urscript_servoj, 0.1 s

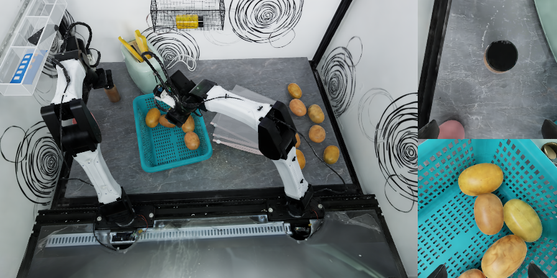R joints 49 123 111 -46 -1 -11, 349 118 145, 34 41 -85, 86 -50 10, 75. L joints 13 117 109 -57 0 2, 479 423 168, 41 9 -91, 20 -98 0, 91. Camera -198 27 901, 49 -3 -87, -5 -100 1
servoj([0.8495, 2.1503, 1.9304, -0.7963, -0.0151, -0.1933]) # right
rq_move(44) # right
servoj([0.2344, 2.0407, 1.9046, -0.9998, 0.0071, 0.0336]) # left
rq_move(0) # left

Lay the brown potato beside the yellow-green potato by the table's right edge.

servoj([0.8624, 2.3096, 2.0871, -0.8464, 0.0082, -0.1993]) # right
rq_move(42) # right
